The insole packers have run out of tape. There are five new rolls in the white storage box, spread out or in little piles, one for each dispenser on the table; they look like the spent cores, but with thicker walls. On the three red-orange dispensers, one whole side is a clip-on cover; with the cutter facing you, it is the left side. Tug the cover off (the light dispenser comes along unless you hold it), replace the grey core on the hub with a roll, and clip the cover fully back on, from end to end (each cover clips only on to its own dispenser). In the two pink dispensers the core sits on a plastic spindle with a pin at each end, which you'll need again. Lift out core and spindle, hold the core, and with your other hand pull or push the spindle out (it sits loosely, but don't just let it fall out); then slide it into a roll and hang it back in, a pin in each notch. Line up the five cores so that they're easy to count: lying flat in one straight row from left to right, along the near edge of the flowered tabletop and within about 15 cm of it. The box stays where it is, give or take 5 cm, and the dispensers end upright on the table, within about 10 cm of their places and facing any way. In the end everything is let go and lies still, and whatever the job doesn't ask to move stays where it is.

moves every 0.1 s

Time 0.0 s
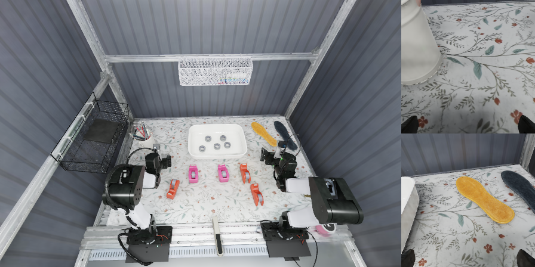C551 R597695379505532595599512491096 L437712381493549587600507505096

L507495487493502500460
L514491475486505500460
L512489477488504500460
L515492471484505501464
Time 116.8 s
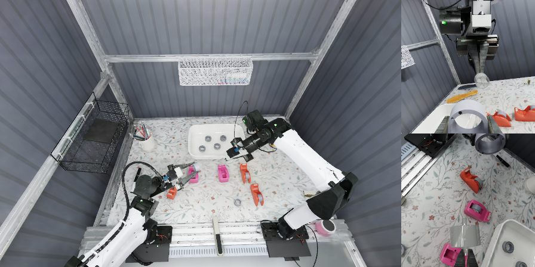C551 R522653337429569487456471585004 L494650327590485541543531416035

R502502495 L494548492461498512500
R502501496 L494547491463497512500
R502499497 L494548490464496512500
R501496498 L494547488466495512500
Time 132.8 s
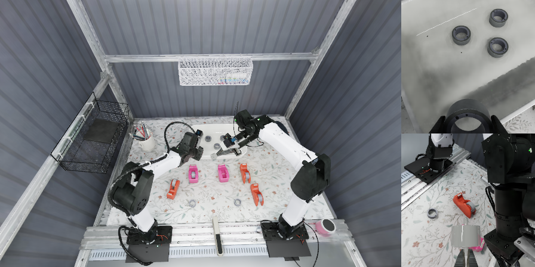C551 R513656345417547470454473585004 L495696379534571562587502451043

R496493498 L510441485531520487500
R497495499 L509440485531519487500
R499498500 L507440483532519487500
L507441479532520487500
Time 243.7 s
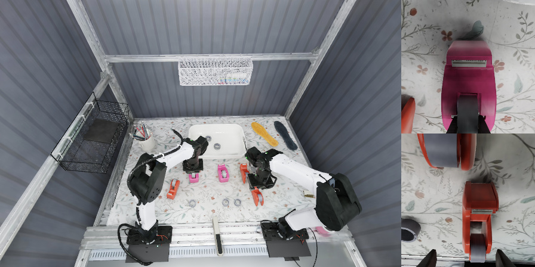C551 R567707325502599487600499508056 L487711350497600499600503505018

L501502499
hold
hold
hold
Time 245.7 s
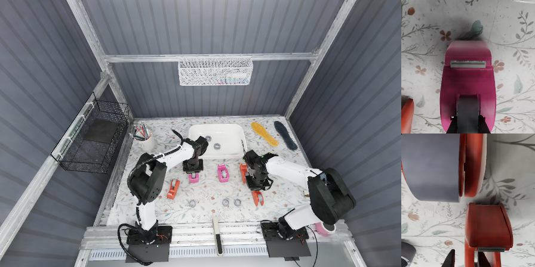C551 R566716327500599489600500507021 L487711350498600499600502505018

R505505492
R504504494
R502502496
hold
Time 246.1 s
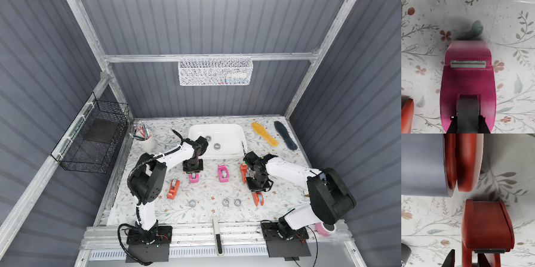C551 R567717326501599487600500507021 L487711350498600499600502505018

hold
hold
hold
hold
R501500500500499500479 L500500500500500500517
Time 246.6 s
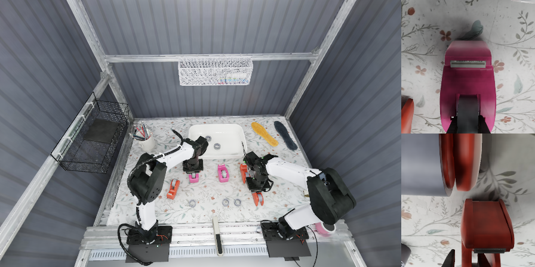C551 R567717326501599487600499507015 L487711350498600499600502505019

R501500500500499500479 L500500500500500500517
R501500500500499500492 L500500500500500500514
R501500500500499500492
R501500500500500500492
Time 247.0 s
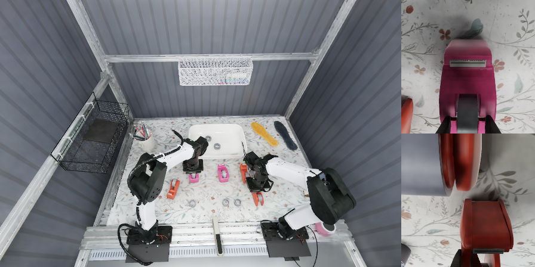C551 R567717326501599487600499507009 L487712349498600499600502505033

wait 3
R500495500 L500488500
R500490499 L500477500
R500486499 L500467500500501499500
R501481500 L502459502501502498500
R500477502 L503461499501510495500
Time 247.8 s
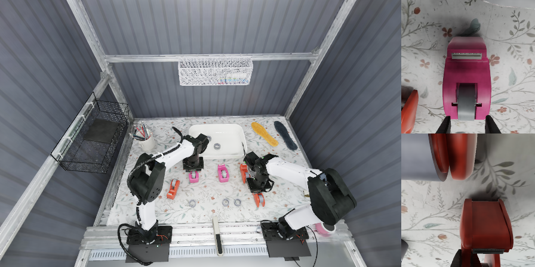C551 R568715324503599485600499507009 L488706350498600497600502504033

R499475504503499501492 L503463496500517493500
R505474497506491500492 L504467493500522491500
R512473491509484499492 L506469494500525489500
R516473486512479498492 L508471494500526488500
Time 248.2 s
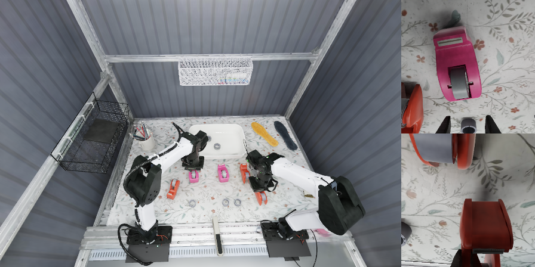C551 R569709324502600492599499515009 L489700347503600495599496485033

R518477480512476496492 L508470495500527488500
R515481478510475495492 L509470495500527487500
R512483479510475494492 L510470494500528487500
R505482480511475494492 L510471493500528487500
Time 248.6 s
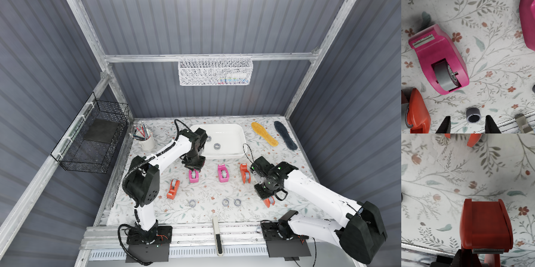C551 R572703318505600506592493539009 L492695345511599490591486461033

R501482480512476494492 L510471492500527487500
R496483482512477494492 L511473490500527487500
R493486485513479494492 L511474489500527487500
R487489490513481494492 L513476488499528487500
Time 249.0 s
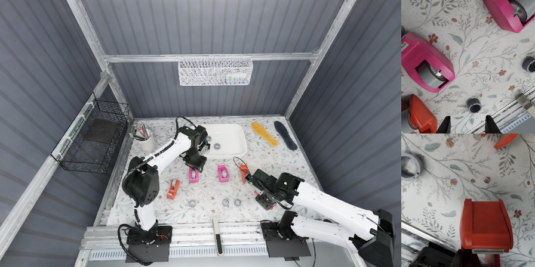C551 R568698311506598519575483564009 L494690343517597484577477440033

R482490495514483494492 L514478487499528486500
R476492500516484495492 L516483486498528487500
R471492504517484496492 L517489484497528487500
R465491508518484498492 L517496485498522490500
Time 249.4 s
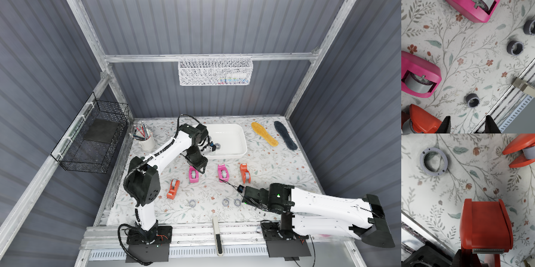C551 R562698308510595531555469578009 L498687340522595478558469424033

R460490512519484501492 L514501487498516492500
R455489514519484503492 L511504491499509494500
R452488516519483503492 L509509493499505495500
R450489516520481503492 L507507495500503496500
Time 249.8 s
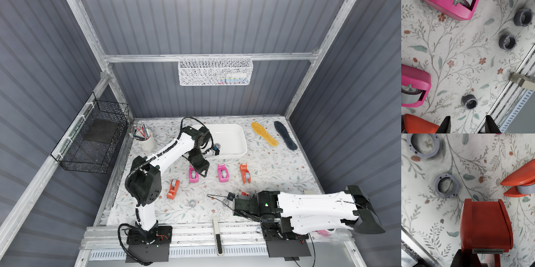C551 R552699309508589545536455582009 L500689337522594474550466420033

R449489517520480503492 L507502498500502496500
R448490517520479502492 L507497500501502495500
R446489518520479502492 L506496500501502495500
R444489519521479502492 L506496500501502496500
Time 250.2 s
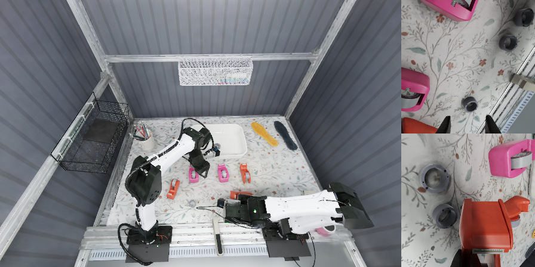C551 R541701313501581559515442580009 L500690337523594474549466420033

R443488519522479502492 L505496499500502496500
R441488520522479502492 L504496499500501497500
R441489521523479502492 L503497499
R441489522523480502492 L502497500
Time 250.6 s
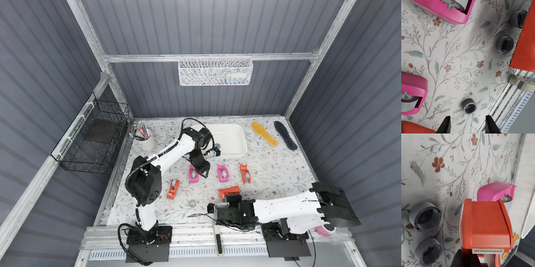C551 R528702317491571570494429570009 L501690337525593474548465420033

R441490523524480502492 L501497500
R446492525523482501492 L500498500
R451491524522485502492 L500498500
R456488523520488503492 L500498500
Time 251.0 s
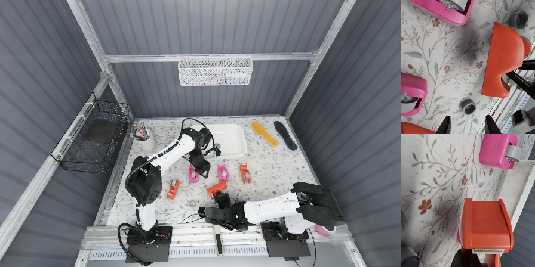C551 R515705322480559578476420554009 L501690337525593474547464420033

R461485520517491505492 L500498500
R466484517515493506492
R472485515512495506492
R476486513511497506492
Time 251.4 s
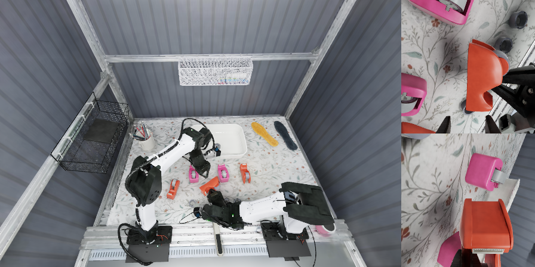C551 R508706326473551582469415543009 L502690336525593474547464419033

R480487512509498506492
R482487511508498506492
R483488510507499507492
R484488510507499507492
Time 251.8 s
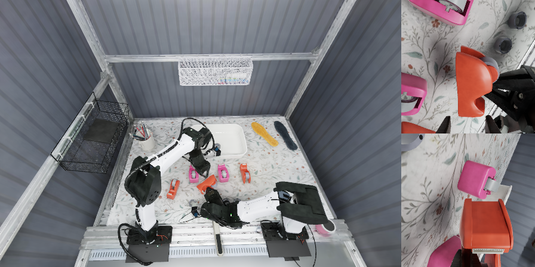C551 R504706328470547583467413537009 L502689336526593474547465419033

R485489508506499507492
R488489507505500507492
R490488505504501507492
R491488504503502507492
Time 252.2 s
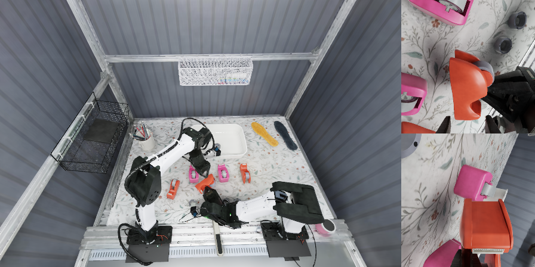C551 R503706329469545584465413534009 L502689336526593474547465419033

R493489504503502507492
R493489504503502507492
R493490504502502507492
R494491503502502507492
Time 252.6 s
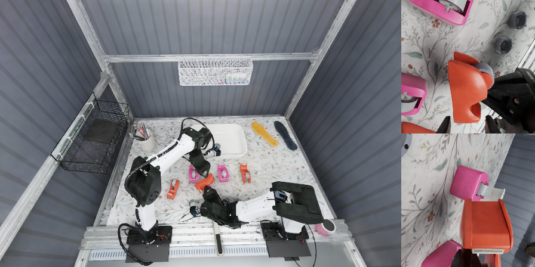C551 R502704329468543584468411533009 L502689336526593474547465419033

R495493503501502505492
R496494502501502504492
R497496501
R497497501
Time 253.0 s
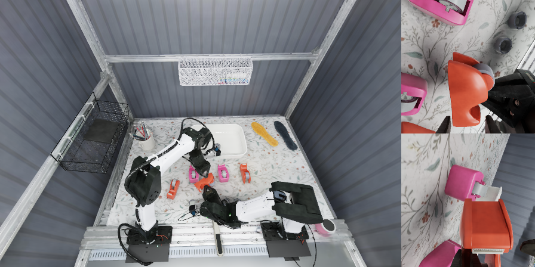C551 R502703330468541585470410532009 L502689336526593474547465419033

R497497500
R498498500
hold
hold
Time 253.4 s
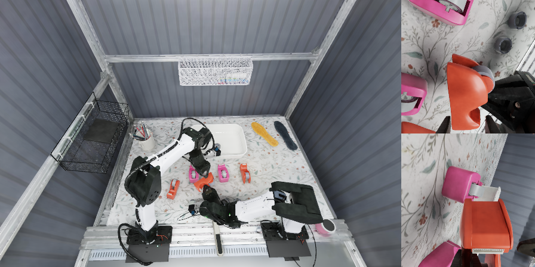C551 R501703330468541586472410532009 L502689336526593474547465419033

hold
L500505498499500498526
L500511496497500495526
L501514494497500496515
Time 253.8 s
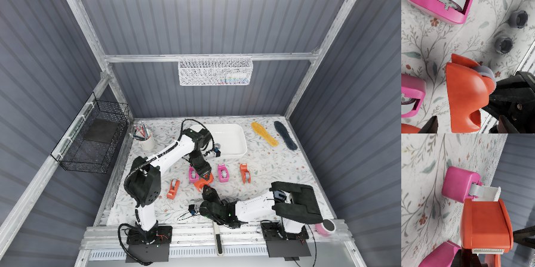C551 R501703330468541586472410532009 L501692335526593473547463420058

L504513495498500496500
L505508498500500496500
L506506499500500496500
L505506498500500497500
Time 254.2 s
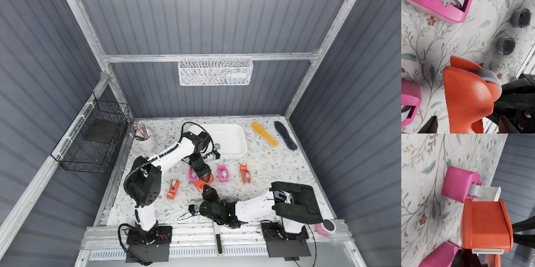C551 R501703330468541586472410532009 L502695335527592473547463420059

L505507497
L504505496
L505505496
L505505496
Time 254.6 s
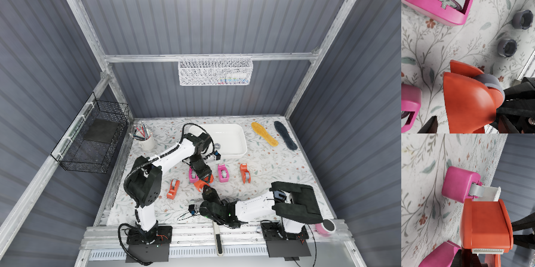C551 R501703330468541586472410532009 L502697335528592474546463419059

L504505496
L503503496
L502501497
L502501497
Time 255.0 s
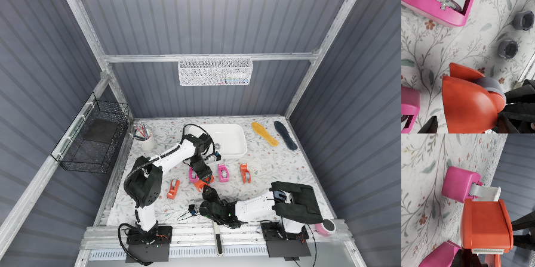C551 R501703330468541586472410532009 L503698335528592474546463419059

L501501497
L501500497
L501500498
hold
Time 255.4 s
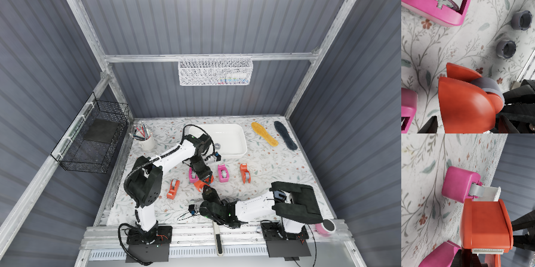C551 R501703330468541586472410532009 L503698334529592473546462420059

hold
hold
hold
L500500500500500500460
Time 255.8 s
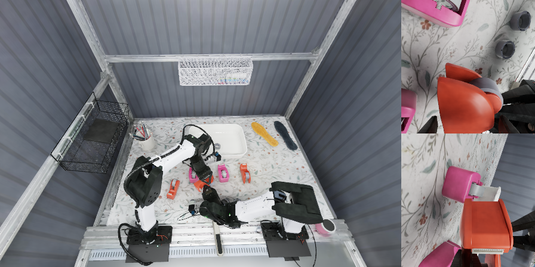C551 R501703330468541586472410532009 L503698334529591472546461420053

L500500500500500500460
L499500500500500500460
L499500500500500500460
L499500500500500500460
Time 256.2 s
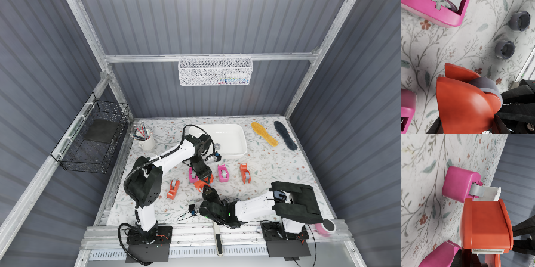C551 R501703330468541586472410532009 L503698334530591472546461420046

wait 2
L499498501
L498496502
L497494502
L497492503
L497490503
L496488503
L496487504
R502502500 L496486504
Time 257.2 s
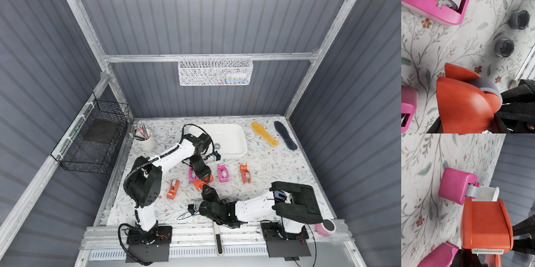C551 R500702330468540586474409532009 L503696334529591472546461420046

R502503499 L495484506
R503505499 L495481506
R504507498499499497492 L494479507
R505509498498499496492 L493479508
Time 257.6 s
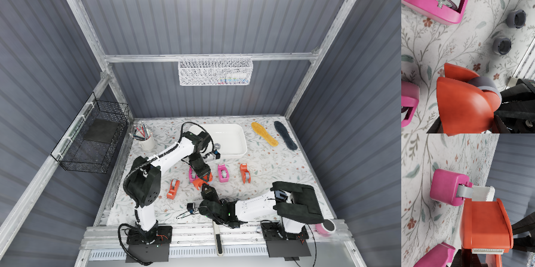C551 R499699331467537587478408531009 L502693334529591472545461420046

R506512497498498494492 L478470515504499502490
R506514497498498494492 L463462523508499504490
R501505499 L452469524510499506490
R494495501501500504492 L449480520509501508490
